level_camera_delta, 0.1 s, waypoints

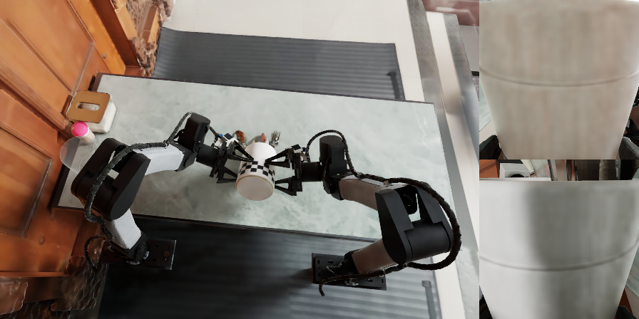R 103 794 273, -97 25 5, 20 87 -46, 92. L 22 794 285, 93 24 -28, 33 -88 35, 92. Camera 897, 1 93 37, 100 -1 0

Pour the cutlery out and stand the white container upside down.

R491487503493495505497 L503485501489502499498
